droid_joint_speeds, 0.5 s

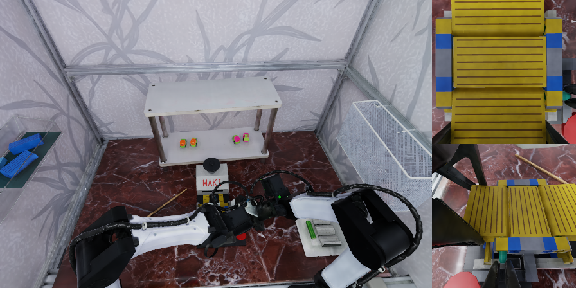R joints 22 91 37 -4 -50 -51, 235 -67 74, 0 83 -55, 100 -2 -2, 5. L joints -66 102 67 -44 -24 -66, 201 8 74, 44 0 -90, 1 -100 0, 76. Camera -116 22 828, 70 -4 -72, -6 -100 0

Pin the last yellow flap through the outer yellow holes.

[0.00, 0.00, -0.01, 0.04, 0.00, 0.02, 0.97, 0.00, 0.00, 0.00, 0.00, 0.00, 0.00, 0.27]
